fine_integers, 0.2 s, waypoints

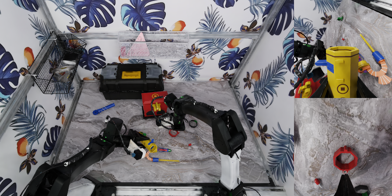R 328 -104 62, 0 -1 -100, 100 5 0, 2. L 207 67 145, 14 -89 -44, -59 28 -76, 41. Camera -122 54 900, 63 1 -78, 1 -100 0
32767,-10351,6224,21616,22699,-145,204,20694,6665,14498,8837,-23289,15249,4079

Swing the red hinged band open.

32882,-10322,4751,21620,22704,-183,292,20712,6668,14501,8821,-23309,15227,0
